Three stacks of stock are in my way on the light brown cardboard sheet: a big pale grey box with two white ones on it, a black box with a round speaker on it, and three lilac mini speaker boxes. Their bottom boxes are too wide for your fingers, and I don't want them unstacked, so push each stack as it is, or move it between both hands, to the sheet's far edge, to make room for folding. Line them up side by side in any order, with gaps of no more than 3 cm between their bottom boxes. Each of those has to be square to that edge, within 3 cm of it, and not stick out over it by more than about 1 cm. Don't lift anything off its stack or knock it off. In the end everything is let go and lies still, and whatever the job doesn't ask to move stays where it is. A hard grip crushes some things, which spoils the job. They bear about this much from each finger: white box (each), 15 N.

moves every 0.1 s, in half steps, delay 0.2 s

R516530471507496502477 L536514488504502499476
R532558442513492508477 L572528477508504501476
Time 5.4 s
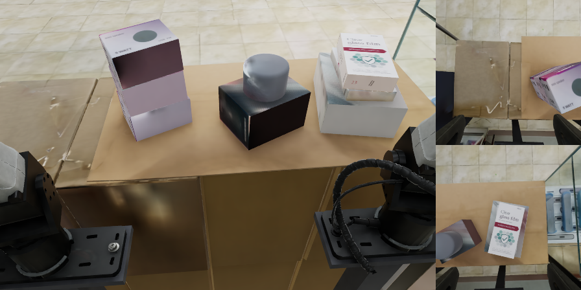C545 R563527372496588547600502505094 L422525363497588547600499507094

R539578419521486512488 L605538464516506501487
R533566421536480511500 L610524461526502501500
R520568436543472511500 L604522466532498496500
R510578446544468512500 L600528474532494493500
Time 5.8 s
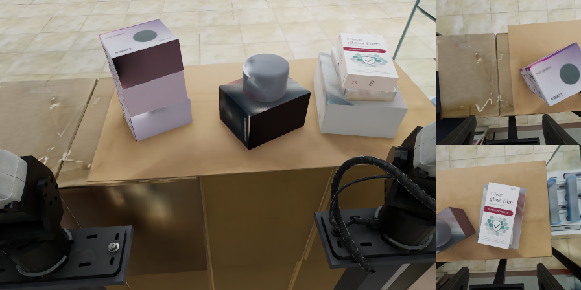C545 R570540360493589546600507501072 L436534358501589545600500498071

R501586457546468511500 L596538479531490492500
R492588466547468510500 L595538480533490491500
R482586476550468508500 L591540482537486485500
R480584483550470508500 L590540484539486482500
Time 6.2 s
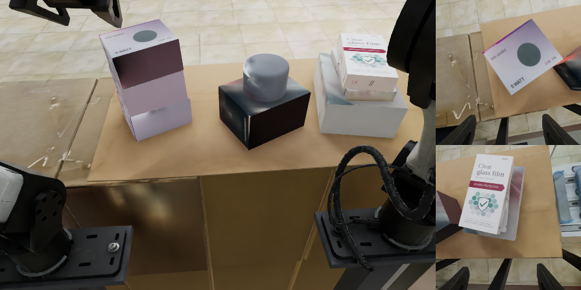C545 R575560345483580558598518505072 L458545348507584553599501485071

R477582489550470508500 L590540484540484480500
R476582495552472509500 L594540486541484478500
R467576499550472510500 L598542488541484475500
R461568504552474506500 L599550489541484475500
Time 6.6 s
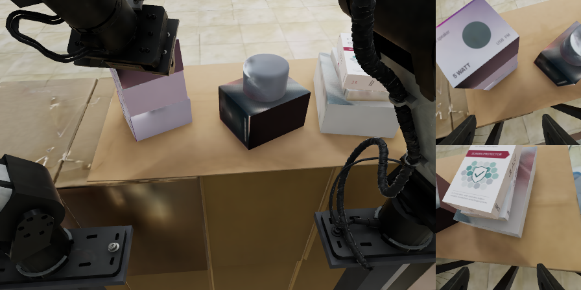C545 R572578340470567568595525517071 L475557340513576563598502478071

R446552515551476502500 L602552490541484475500
R435542523548478502500 L604550490541486472500
R454518522538486497500 L608548495540486470500
R481498519526494495500 L609550496537488470500
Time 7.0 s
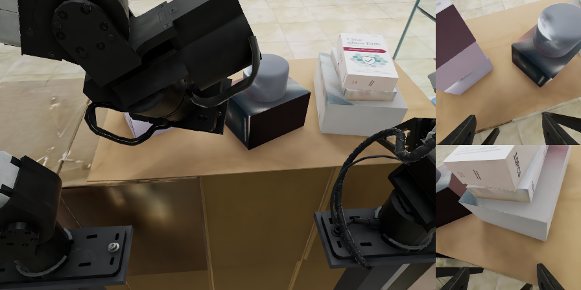C545 R564590339455552573589532532071 L488569335515568572597504477071

R501484514519502496500 L608548502536490471500
R497480512514504502500 L606548506534492472500
R492480509510504507500 L602540517533492473500
R489480508510504510500 L603532526531494475500
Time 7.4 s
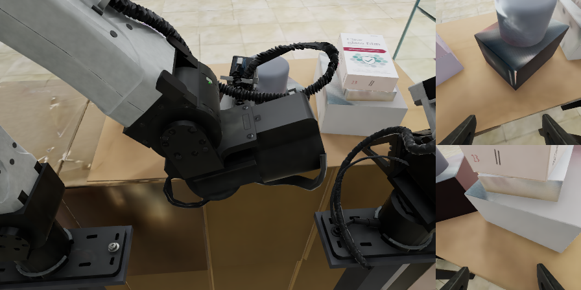C545 R562594340454547575589524540071 L504583332517556581597504477071

R489482506507502510500 L600516538527494475500
R488486504503502510500 L594508550525494479500
R487488499501502512500 L564492543519494486500
R489492498498500511500 L537482533516494491500
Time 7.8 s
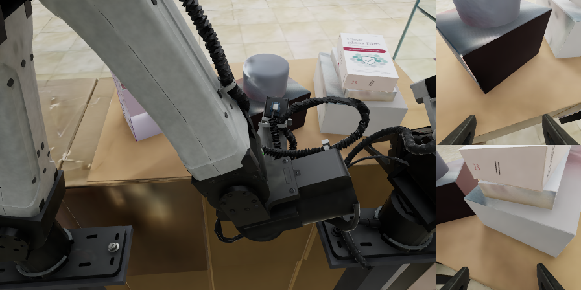C545 R562592341455544578589521540071 L516595334519547586597501478071

R492496499498500507500 L519474519512496493500
R496498498 L512478513510496497500
L509482513509496498500
L507482512507496500500
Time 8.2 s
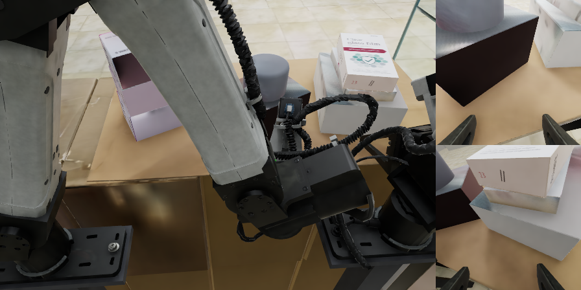C545 R561591342454542578589524540071 L522596337521542588598497478071

L506486511507496500500
L502492509506496501500
L498498504
hold
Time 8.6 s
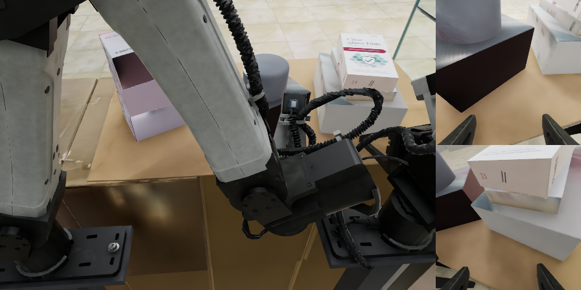C545 R560591342453541578588525540071 L523594339520539590598496479071

hold
hold
hold
hold
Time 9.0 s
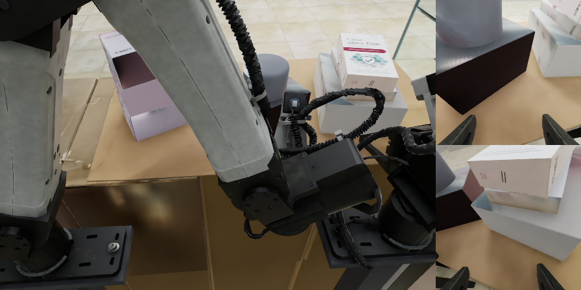C545 R560591342453541578588526539071 L523593339519538590598497480071

L498502511
L497500522503502500500
L494502532503500500500
L487506532
L473512525502498509500
L464516519501496512500
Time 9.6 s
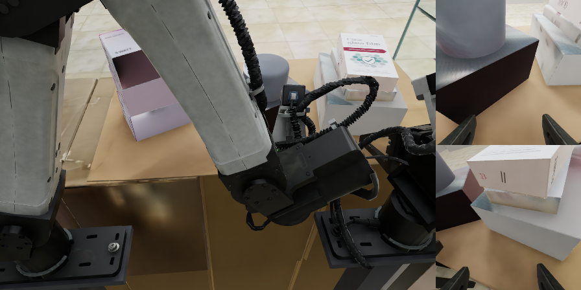C545 R560591342453541578588525539071 L523592343518536591598497482071

L463514515501494512500
L455514520502490513500
L453512527502490513500
L449510535504490512500
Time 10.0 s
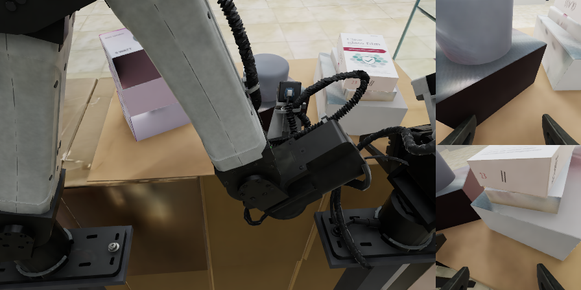C545 R560591341453542578588526539071 L522592345517536592598498483071

L446510542503492510500
L449508542500494507500
L454508539496496505500
L459504535
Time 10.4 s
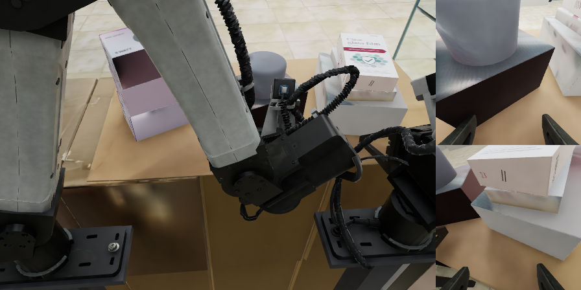C545 R560591341453542578588526539071 L519592349514534593599500485070

L462504533493500500500
L462502533492502499500
L471500534492504496500
L479500535492506496500
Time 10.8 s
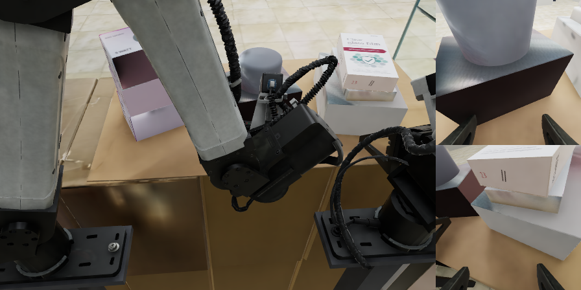C545 R560591341453542578588526539071 L514593353511534593599502487070

L486500535494506495500
L493500535492508493500
L497500532494510492500
L501500532493512490500
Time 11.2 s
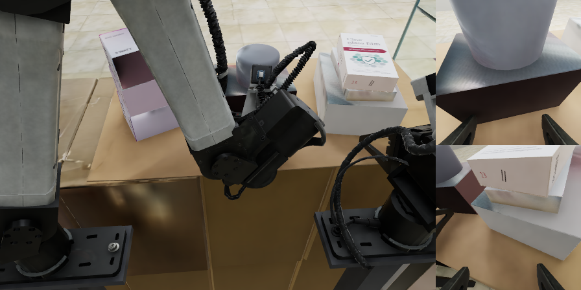C545 R560591341453542578588526539071 L511593359510535593599502488070

L507502530493514490500
L514502529493514490500
L520502527493516490500
L526502528493516490500
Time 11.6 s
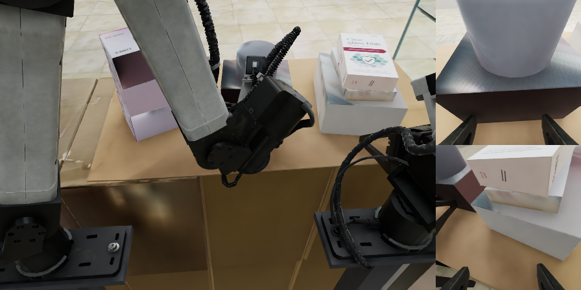C545 R560591341453542578588526539071 L510592364511536593599501488070

L531500529494516489500
L535498534494516489500
L539498536497518490500
L542496536497518490500
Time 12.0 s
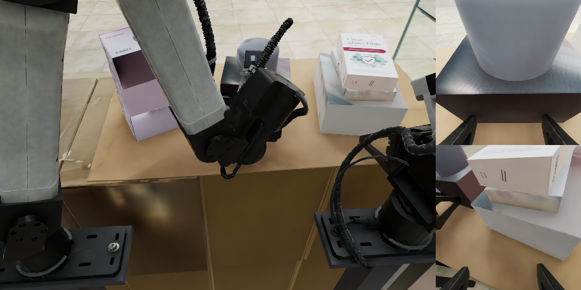C545 R560591341453542578588526539071 L510593367513537592599501486070

L543494535497520490500
L545494534497520490500
L545494534498518491500
L545492537500516490500
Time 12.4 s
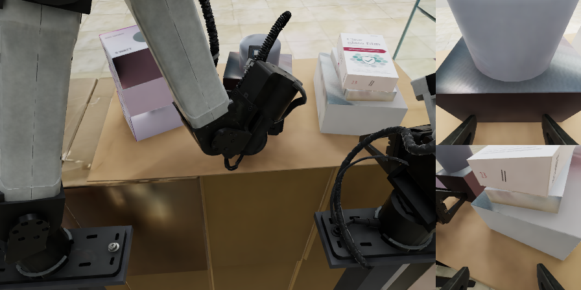C545 R560591341453542578588526539071 L512593372515538591599501483070

L545492537500512490500
L542492536500510490500
L540492538501506492500
L539492536500506493500
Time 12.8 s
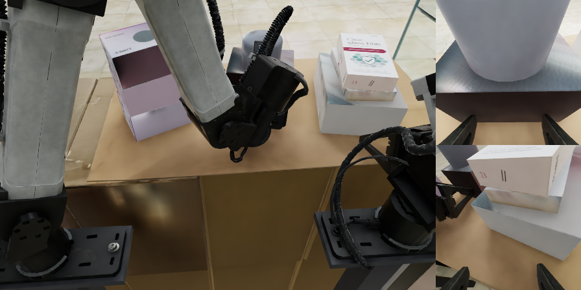C545 R560591341453542578588526539071 L515593377516537591598501482070

L538494534500504493500
L538496532500502493500
L540496530498502491500
L540496530498500491500
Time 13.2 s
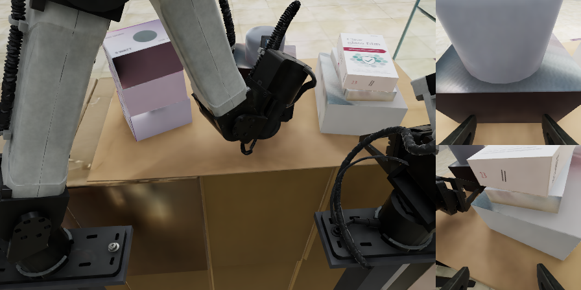C545 R560591341453542578588526539071 L519593382513536593599501485070

L540494530498498491500
L538494532500498490500
L510500500498500494500
L481506471496502498500
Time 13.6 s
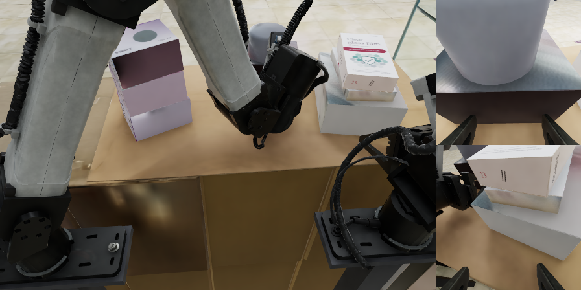C545 R560591341453542578588526539071 L522593385510535593599502488070

L478506467
L484500472
L505474486502504489500
L508468491503504488500
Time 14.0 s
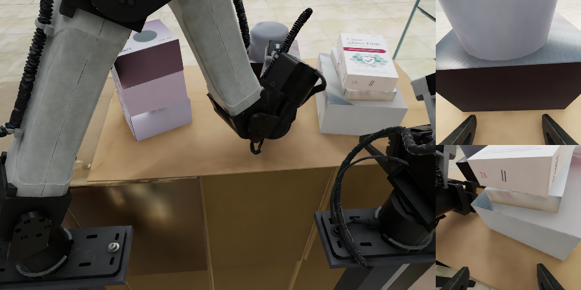C545 R560591341453542578588526539071 L519597384507538592599507489070

L510468490503504488500
L510468490503504488500
L510470493503502488500
L511478494502502489500
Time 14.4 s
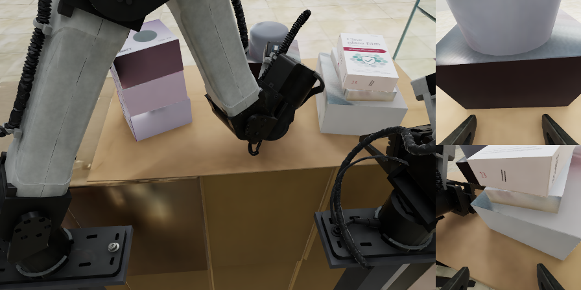C545 R560591341453542578588525539071 L518597383507538592599507489070

L511492494500504493500
L506500495
L505504496
L504502499
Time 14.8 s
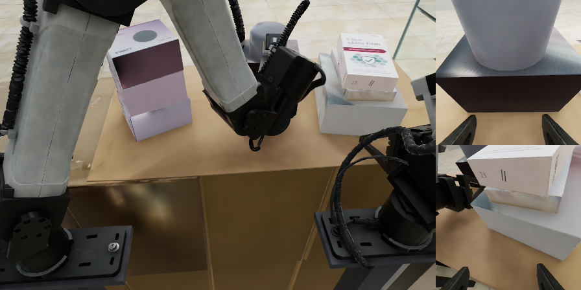C545 R560591341453542578588525539071 L519593383509536593599502490070

L506500501
L504500499
hold
hold
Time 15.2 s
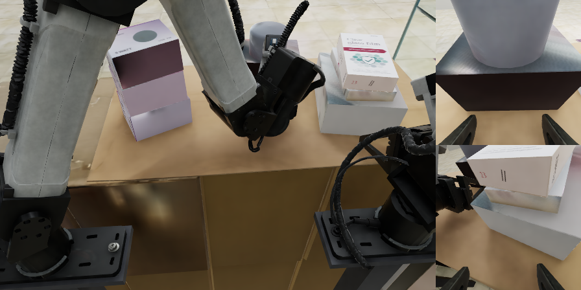C545 R560591341453542578588525539071 L519594383510536593599502489070

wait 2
L505498514
L510498527
L517494537502498496500
L525490544504498492500
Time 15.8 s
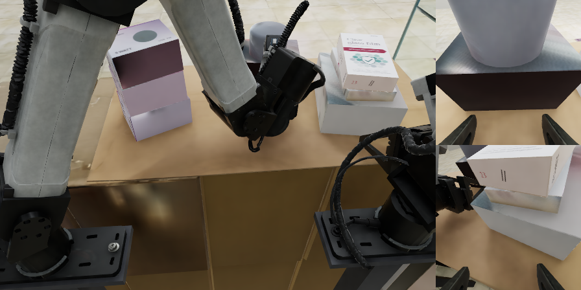C545 R560591341453542578588525539071 L520594383511537592599501488070

L517500547503492498500
L509518546502488503500
L506530545500482507500
L507530550500478507500
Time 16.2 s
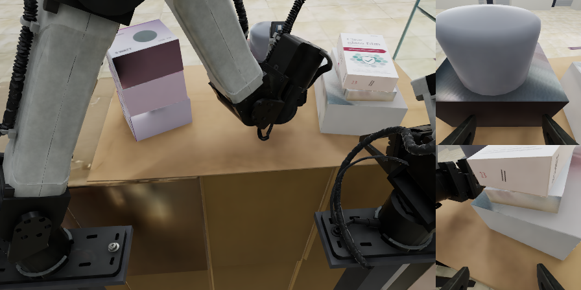C545 R560591341453542578588525539071 L524588387513533593599495488070

L502532553500472507500
L496532552502470509500
L492534553500466510500
L486536552501466512500
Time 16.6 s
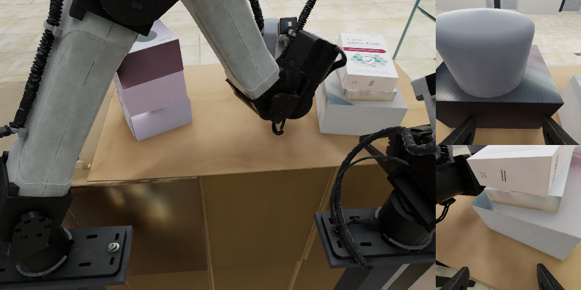C545 R560591341453542578588525539071 L528588391506531595600494495070

L481540501496482515500
L475546446491498519500
L457504432486506518500
L447448432482510513500
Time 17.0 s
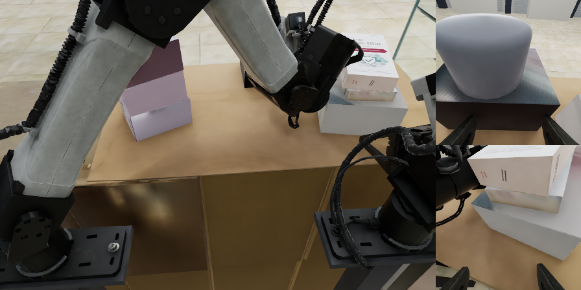C545 R560591341453542578588525539071 L530588395498529596600494504070

L450380452484512502500
L450356462480512497500
L439382461475516503500
L426422457469520515500
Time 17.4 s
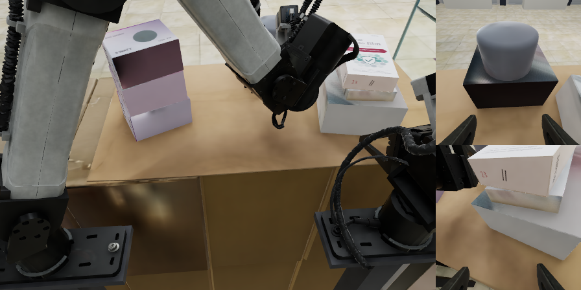C545 R560591341453542578588525539071 L524577384504534594600495498070

L412448458467522522500
L406452460467526522500
L395456466471530521500
L386460467474534519500
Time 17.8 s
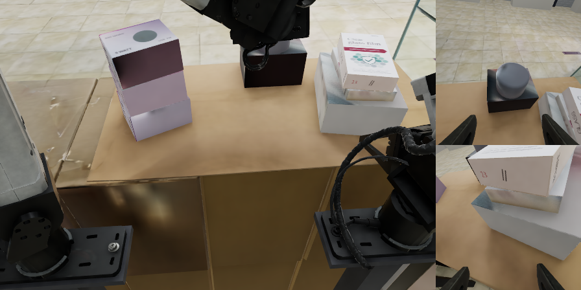C545 R560591341453542578588525539071 L516552379516539591598487489070

L375482473479536518500
L373498477482540516500
L373516477486542515500
L379520477489544513500
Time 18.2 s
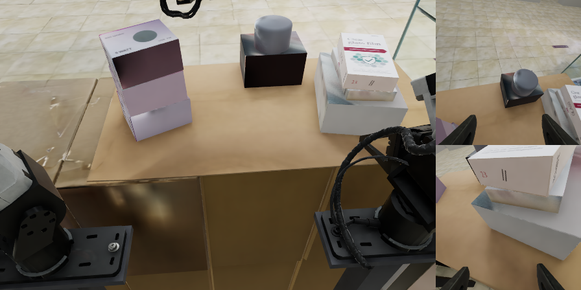C545 R560591341453542578588525539071 L492537376527544586596483478070

L388524473494542509500
L393526470500542507500
L399534460505538506500
L404538454509536506500
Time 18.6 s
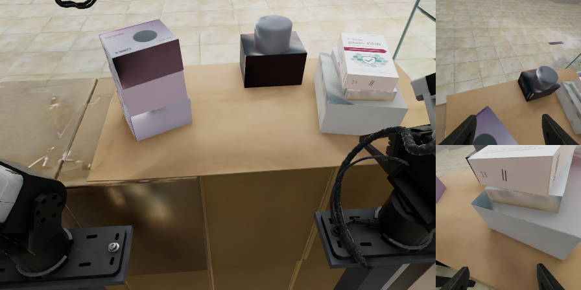C545 R560591341453542578588525539071 L470535375533543584594483471070

L415546449514536505500
L422552445516534505500
L431568447519536506500
L438576449525540507500
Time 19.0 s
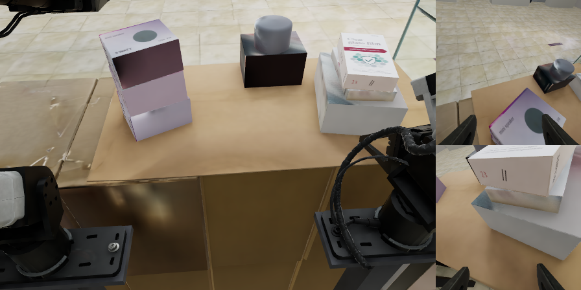C545 R560591341453542578588525539071 L444541369536538585593487467070

L463596460529542509500
L484606472533544511500
L514622485529546513500
L525618494530542517500
